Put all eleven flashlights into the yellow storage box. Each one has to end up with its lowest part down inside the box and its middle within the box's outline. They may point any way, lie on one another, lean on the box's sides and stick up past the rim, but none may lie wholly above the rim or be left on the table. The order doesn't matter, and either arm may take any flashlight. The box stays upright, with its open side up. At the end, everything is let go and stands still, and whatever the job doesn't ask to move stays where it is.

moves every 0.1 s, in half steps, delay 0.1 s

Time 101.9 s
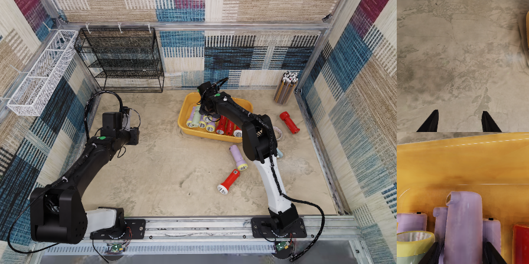C556 R516711423498585553597516479047 L434690378504571570600501493047

R504512496
R503512494
R503512494
R503512494
R503512494
R503512494
R503512494
R503512494
R502512493
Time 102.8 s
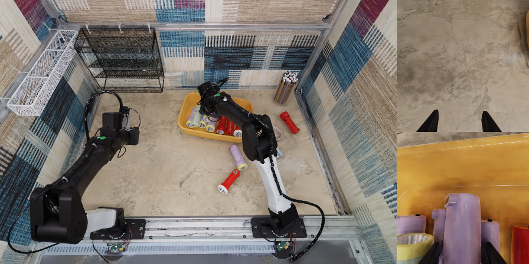C556 R517711423499584554596515478047 L434690378504571570600501493047

R503496494
R504482493
R509442489
R511404486
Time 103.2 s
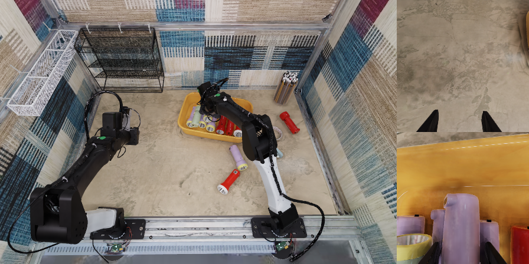C556 R517711423499584554596515478047 L434690378504571570600501493047

R520362472499494501500
R529336455501490501500
R542338420500482500500
R549330402506478500500
